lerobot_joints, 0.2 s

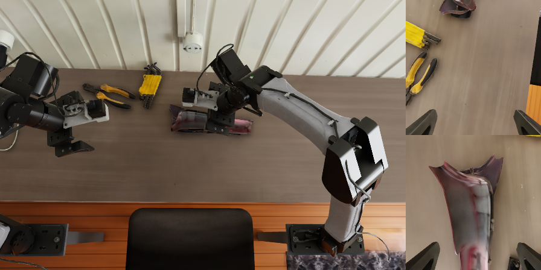R joints 38 118 93 -48 -18 -44, 330 -77 72, 2 41 -91, 99 -10 -2, 91. L joints -23 83 69 -59 24 53, 254 223 154, 7 -46 -89, -98 -18 2, 91. Camera 18 -13 865, 31 -6 -95, 0 -100 6
{"right_j1.pos": 37.8, "right_j2.pos": 118.2, "right_j3.pos": 93.1, "right_j4.pos": -48.2, "right_j5.pos": -17.6, "right_j6.pos": -44.4, "right_grip.pos": 99, "left_j1.pos": -23.5, "left_j2.pos": 83.2, "left_j3.pos": 68.6, "left_j4.pos": -59.3, "left_j5.pos": 23.9, "left_j6.pos": 53.2, "left_grip.pos": 99}

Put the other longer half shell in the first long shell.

{"right_j1.pos": 34.4, "right_j2.pos": 108.0, "right_j3.pos": 87.9, "right_j4.pos": -52.2, "right_j5.pos": -18.9, "right_j6.pos": -46.5, "right_grip.pos": 100, "left_j1.pos": -23.5, "left_j2.pos": 83.2, "left_j3.pos": 68.6, "left_j4.pos": -59.3, "left_j5.pos": 23.9, "left_j6.pos": 53.2, "left_grip.pos": 100}
